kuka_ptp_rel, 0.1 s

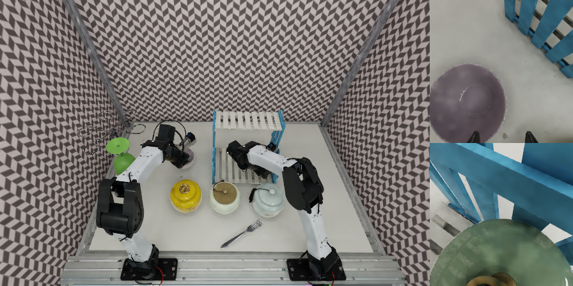R joints 34 128 100 -64 50 93, 421 -170 73, 42 -64 -64, -83 -55 1, 94. L joints -9 98 76 -38 15 32, 415 200 120, 44 -33 -84, -68 -73 -6, 40. Camera -130 65 882, 64 0 -77, 0 -100 0

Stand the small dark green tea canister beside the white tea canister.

R: GRIP(88.0)
L: GRIP(39.9)
